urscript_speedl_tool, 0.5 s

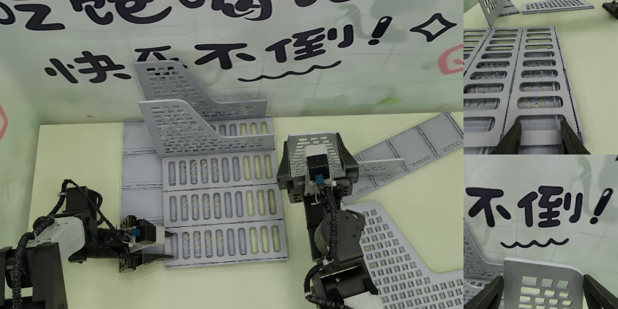R 135 794 329, -9 0 100, 98 -18 9, 83. L -130 1025 204, 89 44 5, 5 1 -100, 40. Camera 1050, 0 93 36, 100 0 0

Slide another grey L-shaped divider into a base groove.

speedl(in_tool([0.000, 0.002, -0.001, 0.00, 0.00, 0.00]), a=5) # right
rq_move(64) # right
speedl(in_tool([0.000, 0.000, 0.000, 0.00, 0.00, 0.00]), a=5) # left
rq_move(146) # left
